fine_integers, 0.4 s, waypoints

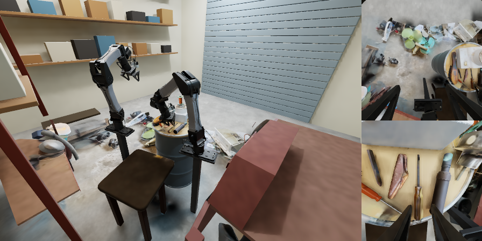R 160 -41 52, 34 -17 -92, 6 -98 20, 40. L 274 347 309, 45 -1 -89, 1 -100 2, 92. Camera -638 -481 592, 79 36 -49, 42 -91 0
16037,-4145,5153,29021,1400,5057,3981,27421,34721,30861,30434,150,7169,9200

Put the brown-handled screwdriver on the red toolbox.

15883,-4103,1845,29341,1277,5200,3965,27420,34718,30865,30432,150,7170,9200
